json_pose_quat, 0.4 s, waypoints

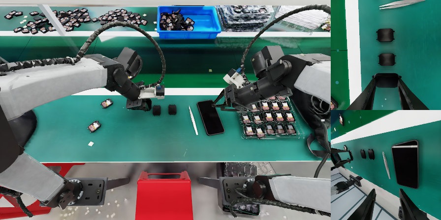R 277 -203 122, 5 53 -85, -3 -84 -53, 47. L 316 70 65, 2 -40 -92, -100 1 -2, 44. Camera 57 -2 562, 42 -1 -91, 0 -100 1
{"right": {"position": [0.277, -0.203, 0.122], "rotation": [0.278, -0.960, 0.022, -0.020], "gripper": 0.047}, "left": {"position": [0.316, 0.070, 0.065], "rotation": [0.139, 0.688, -0.696, 0.152], "gripper": 0.044}}

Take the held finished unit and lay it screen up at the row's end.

{"right": {"position": [0.262, -0.212, 0.124], "rotation": [0.259, -0.966, 0.005, 0.012], "gripper": 0.048}, "left": {"position": [0.312, 0.094, 0.043], "rotation": [0.048, 0.706, -0.705, 0.041], "gripper": 0.000}}
